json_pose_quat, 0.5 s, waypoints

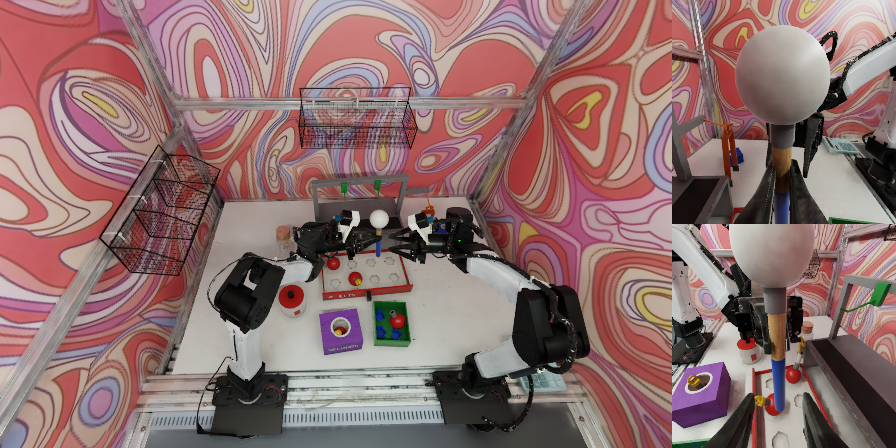R 327 -103 241, 15 98 -15, 99 -15 -1, 39. L 332 -52 270, 3 -99 16, -100 -3 1, 13. Camera -140 69 891, 64 -1 -77, -2 -100 -1
{"right": {"position": [0.327, -0.103, 0.241], "rotation": [0.428, -0.578, -0.492, -0.490], "gripper": 0.039}, "left": {"position": [0.332, -0.052, 0.270], "rotation": [0.532, 0.467, -0.447, 0.546], "gripper": 0.013}}

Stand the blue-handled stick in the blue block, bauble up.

{"right": {"position": [0.329, -0.092, 0.238], "rotation": [0.430, -0.571, -0.489, -0.500], "gripper": 0.041}, "left": {"gripper": 0.000}}
